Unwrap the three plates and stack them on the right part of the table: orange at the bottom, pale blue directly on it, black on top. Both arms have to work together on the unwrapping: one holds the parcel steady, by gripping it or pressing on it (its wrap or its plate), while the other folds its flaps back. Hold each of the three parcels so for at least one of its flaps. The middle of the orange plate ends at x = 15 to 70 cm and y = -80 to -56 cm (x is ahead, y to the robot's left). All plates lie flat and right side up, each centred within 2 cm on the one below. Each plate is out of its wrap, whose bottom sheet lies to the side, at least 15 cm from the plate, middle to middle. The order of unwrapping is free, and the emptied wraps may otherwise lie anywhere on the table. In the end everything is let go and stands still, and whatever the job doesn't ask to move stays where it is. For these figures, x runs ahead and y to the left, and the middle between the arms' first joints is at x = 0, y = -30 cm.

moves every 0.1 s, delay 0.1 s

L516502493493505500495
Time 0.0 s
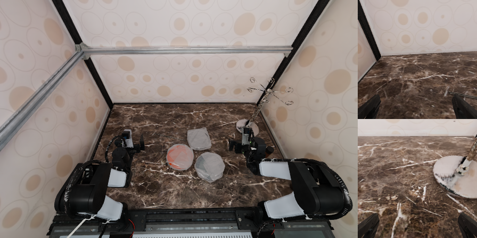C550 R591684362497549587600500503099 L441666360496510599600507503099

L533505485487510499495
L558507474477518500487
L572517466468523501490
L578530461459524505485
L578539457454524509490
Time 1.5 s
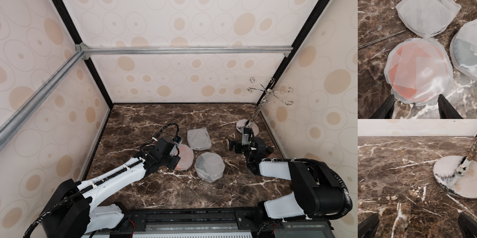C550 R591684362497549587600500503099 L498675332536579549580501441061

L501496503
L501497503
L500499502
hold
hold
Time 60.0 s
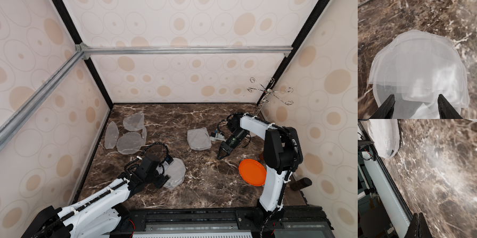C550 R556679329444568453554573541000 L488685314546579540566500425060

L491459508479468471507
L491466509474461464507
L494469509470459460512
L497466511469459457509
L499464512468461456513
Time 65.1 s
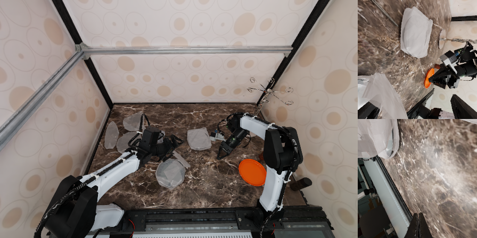C550 R555679329444568453554573542000 L508664341572558538553418524096

L542511526495495504500
L540521530496495504500
L530531531497494503500
L523534530499495501500
L516531525501496500500
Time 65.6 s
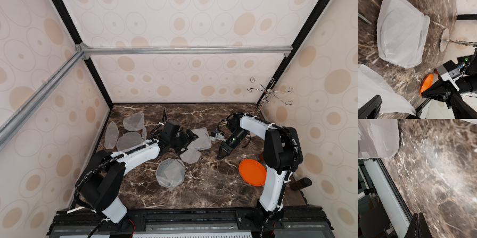C550 R555679329444568453554573542000 L524673350570563534555422530096

L514527522502497499500
L511513516503497499500
L508502511504498499500
R512501502500499500500 L500484503504498499500
R524503504 L493474496503498499500
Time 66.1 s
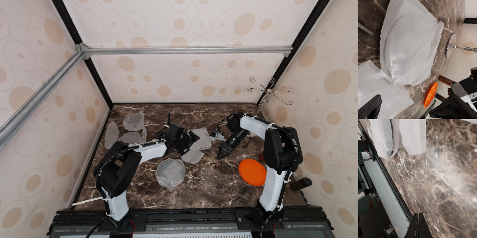C550 R556679329444568453554573542000 L527680354569563535555422531096

R499504506500497500500 L474474476502498499500
R469505508499495500500 L456476456502497500500
R437503507499493500500 L442490439
R420502506500495501500 L438499437499497502500
R416500507499500502500 L438503438498498502500
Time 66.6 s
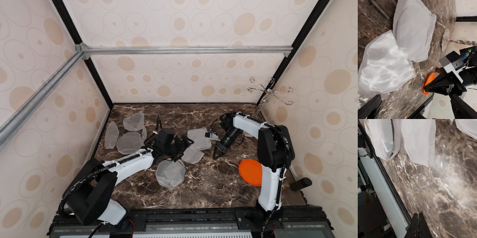C550 R544681329451569448550572548000 L512671337570560539552420529096

R417500511499503502500 L439505436498499502500
R416500513498504502500 L449506444497500502500
R415500511498504502500 L458509450496501503500
R416499509498503502500 L475514467494502504500
R417499508497503502500 L486518478493502505500
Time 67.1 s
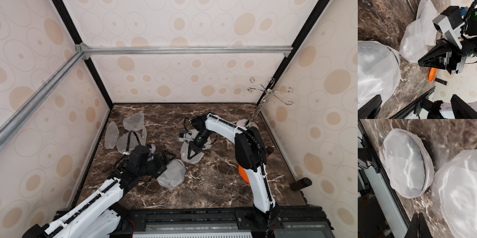C550 R510682330453570447547571552000 L493667319570556544550417527096

R428498507497503502500 L493518487493502504500
R441499504495503500500 L495516491495501504500
R468499501494504499500 L496513492496501503500
R487499500494504499500 L496511494497501503500
R501500498493504498500 L497508495497500502500
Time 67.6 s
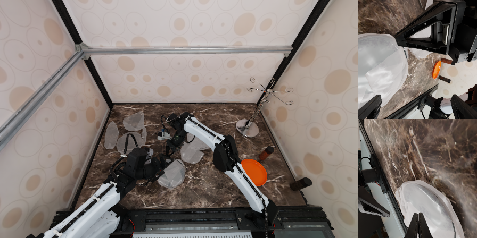C550 R488682332453570447546571553000 L492671316569560540553420529096

R501499501495503500500 L498505497
R499500502497503501500 L499503498
R498500503498502502500
R498500504
R498500504
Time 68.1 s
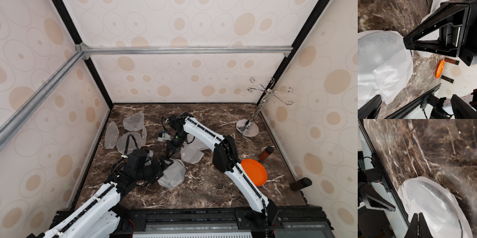C550 R488681331452569445548573549000 L491672315568562539554422531096

R498501504
R498501502
R498501501
hold
hold
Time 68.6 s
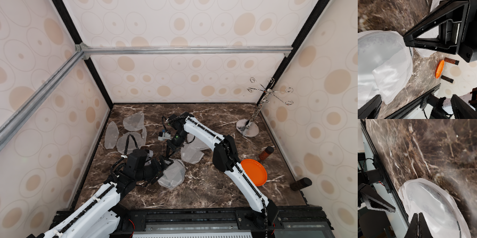C550 R488682332451568445547573549000 L491672315568562539554421531096

hold
hold
hold
R501510499 L499507501
R502520498 L498515500
R502527498 L499521500
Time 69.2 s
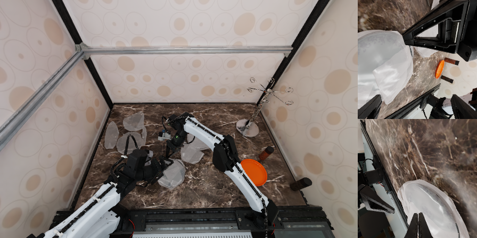C550 R489686331452568444548573548000 L491674314568562539554422532096

R500523501 L500523502
R498515506504500503500 L502519505503500499500
R500514509505500503500 L502516507504500498500
R502513509506500500500 L503507508504500498500
R503513508507499499500 L502502506504500498500
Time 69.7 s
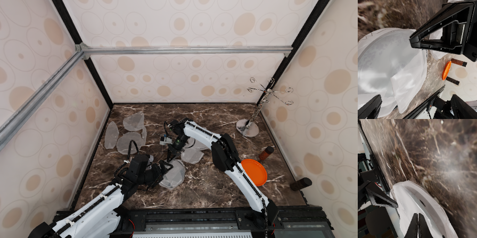C550 R489691330449562441547578542000 L491683314568562539553421531096

R503513508508498498500 L500503503
R504512508508498497500 L499504501
R504513508508498497500 L498504500
R504512508508498497500 L498505500
R504512507508499496500 L498506499
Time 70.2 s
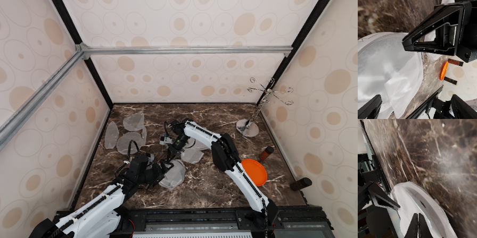C550 R488691331448562441545578543000 L491682315569560540552420529096

R505512507507499496500 L498505499
R505511506506499496500 L498503499
R505511506506499495500 L498503499
R505511506506499495500 L499503499
R505511506505499495500 L499503499
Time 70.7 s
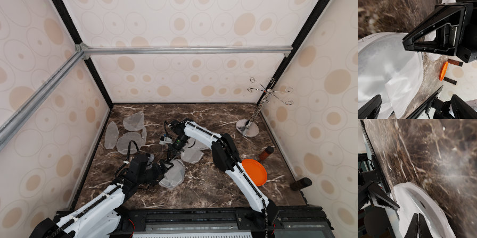C550 R488691331448563442544578544000 L491682315569560540552420529096

R505511506505499495500 L499502499
R505511506505500495500 L499502498
R505512505505500495500 L499502498
R505511505505500495500 L499503498
R505511505504500495500 L499503498
R505511505504500495500 L499503498
R505511505504500495500 L499502498
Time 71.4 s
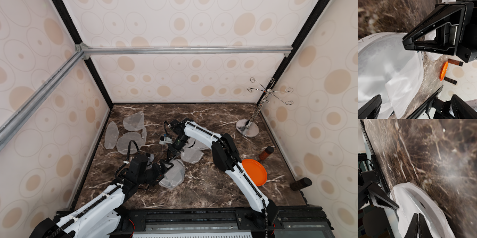C550 R488691331448563443544578545000 L491682315569560540552420529096

R505511504504500495500 L504502501
R505511505504500495500 L508502504
R505511504504500495500 L513500508
R505510504503500495500 L515499511
R505510503503500495500 L515499512
R505510503503500495500 L514499512
R505510502502500495500 L514492509
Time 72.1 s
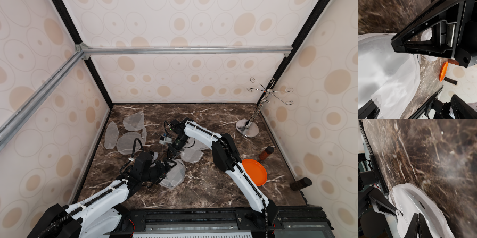C550 R488691332448564444544577546000 L496683318570560539553420528096

R505510502502500495500 L514484506
R505510502502500496500 L517475500
R505510502501500496500 L521464496
R505510502501500495500 L530452491501499497500
R505510501501500495500 L537443489502498496500
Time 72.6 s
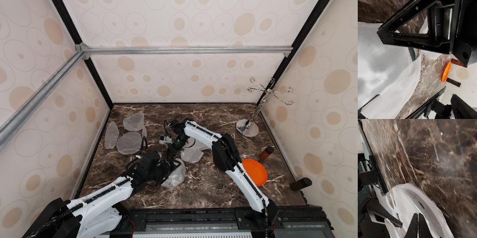C550 R488691332448565444544576547000 L502679315567565536558424531096

R504510501501500495500 L544447486503497495500
R504510501501500496500 L548454484502495495500
R505511501501500496500 L548472482502493495500
R505511501501500496500 L548485482502492494500
R505511501501500496500 L544498485502491493500
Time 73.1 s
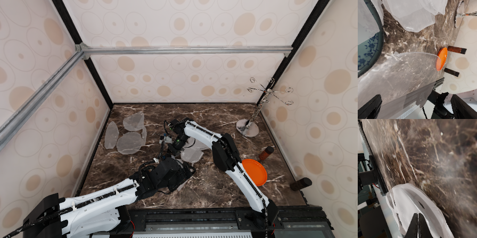C550 R488691332448565444545576547000 L518673302565569532563428529096

R505511501501500495500 L543499489503491490500
R504511501501500496500 L538497496504492487500
R504510501501500496500 L534497499504493486500
R505511501501500496500 L525490504504494486500
R505511501501500496500 L521482506503495487500
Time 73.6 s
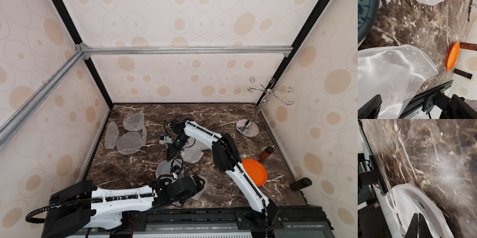C550 R488691332448565444545576547000 L526683296561571535564429531096

R501503503501500496500 L514464510504496487500
R498495505501500496500 L508454513504498488500
R499479504501500496500 L484448520513504494500
R502463497497500497500 L464445526523511499500
R510449482492501498500 L445451528532517507495
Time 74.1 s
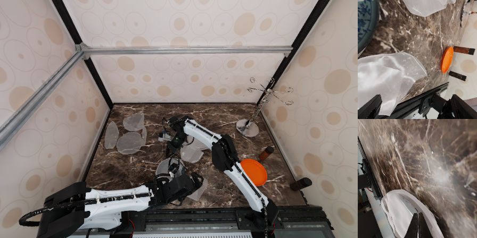C550 R487690337451572451547569555000 L521673302564564542560424524096

R515440472490501500500 L434466524536522515495
R532451449487501501514 L431475521538525523494
R541453435489502505508 L431477519539527526500
R544456428492502510522 L434476517539529528495
R535459435496503516516 L435476514538531530500
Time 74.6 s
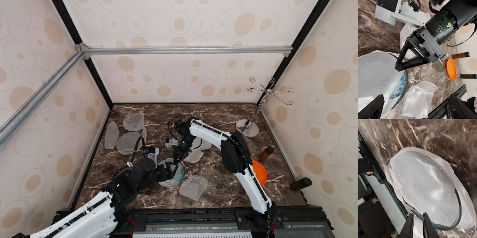C550 R505683318459571443554569547015 L487663316556557561579440483087

R511465452496503518532 L439474513538533531495
R493470464494503517522 L444469512538536532500
R469471486494503516534 L459460511537536527500
R459472496493502513523 L468457512536535525500
R466471498492502511512 L488463507529530517500
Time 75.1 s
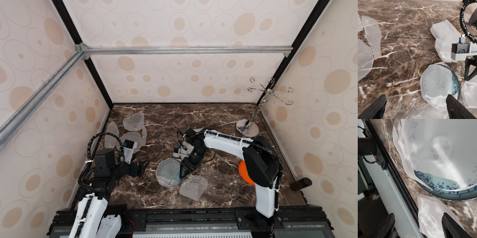C550 R507680308452569446548573549070 L457661323546559567588483455083

R476474497491502509500 L505468503523524510500
R489479490489501506500 L515472501518518504500
R493479488489501506500 L511473503514511501500
R493479488489501506500 L508473505512507500500
R493478488489501506500 L507474506511506499500
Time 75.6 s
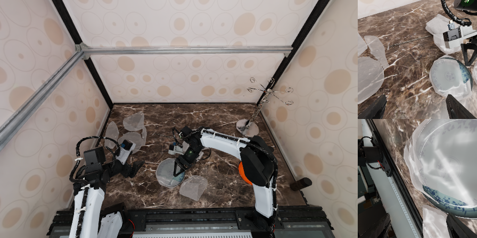C550 R503679310449568447546574549070 L456659323552556565579496439083

R493480489490500506500 L506477506509504499500
R494483491492500505500 L504484505507503499500
R496487492494500504500 L502491503504501499500
R497492494496500503500 L500495503
R498495496498500502500 L499497502
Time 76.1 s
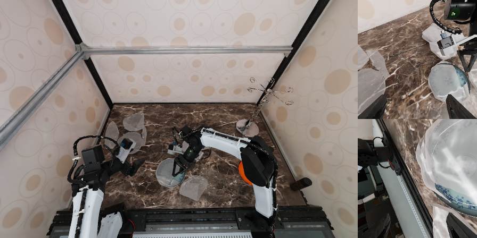C550 R501674307446561442544579543070 L458653324556550567576501435083

R499497499 L498500502
L499501501
L499502500
L499502500
L499502500
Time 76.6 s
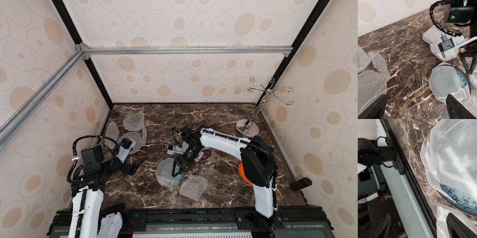C550 R501674307445560441543580542070 L458652324556549567577501436083

L499502500
L499502500
hold
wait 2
R500509497
R498517493
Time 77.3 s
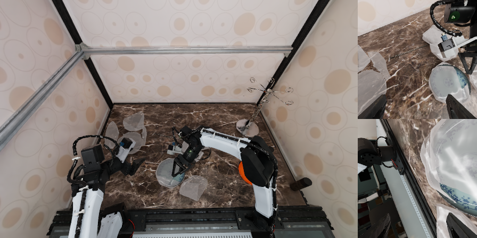C550 R501674307445560442543580542070 L458652324556549567577501436083

R498525493
R497527496
R496527501
R497530502
R498525502
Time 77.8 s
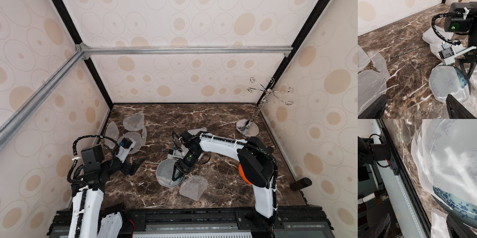C550 R501681305445560442542580543070 L458652324556549567577501436083

R499522501
R499517500
R500514500
R497514495498500497500
R494514490498500497500
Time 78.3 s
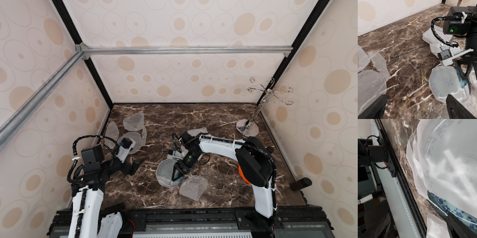C550 R500683305444560443541580543070 L458652324556549567577501436083

R490512486498500497500
R489510486
R488502488
R489495489
R485484484
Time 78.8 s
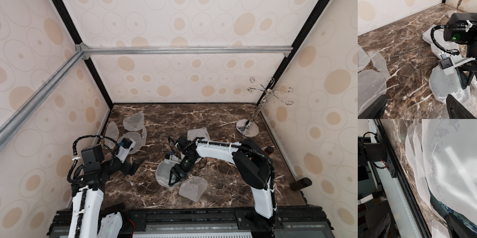C550 R496685299446560441543580542070 L458653324556549567577501436083

R482473478
R471472472
R462476470502502502500
R464492475502502502500
R470504482502503502500
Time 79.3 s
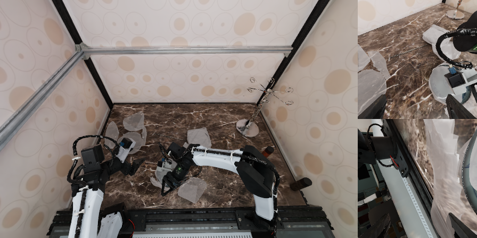C550 R487680285449560438543580542070 L458653324555549567577500436083

R480504495502504502500
R488505502502504501500
R497495511502504500500
R502486515502504500500
R510482527502520500500
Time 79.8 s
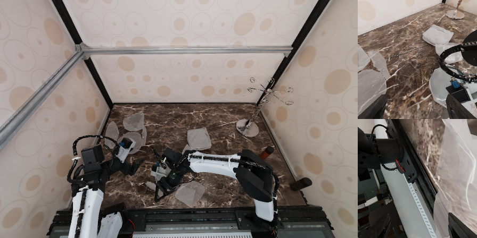C550 R484680283447560440544580541070 L458653324555549567577500436083

R515478538503536501500
R519479547504551502500
R512480554505560504500
R506483559506564505500
R505485562505566505500
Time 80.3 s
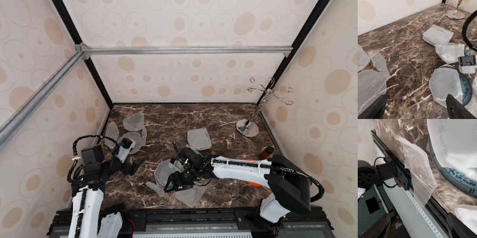C550 R496678293428565475564576513070 L458653324555549567577500436083

R503483557505558506500
R501481550506550507500
R499482538505534507500
R498484528505522506500
R497486520505513505500
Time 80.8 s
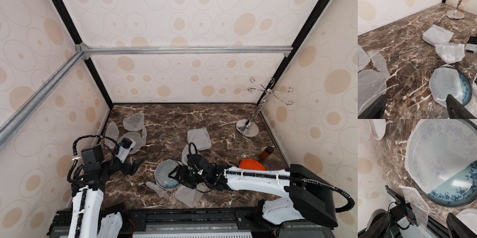C550 R498677305426565514563576482070 L458653324555549567577500436083

R497487515505508505500
R497487511505506505500
R496488509504504504500
R497489507504503504500
R497492505503502502500
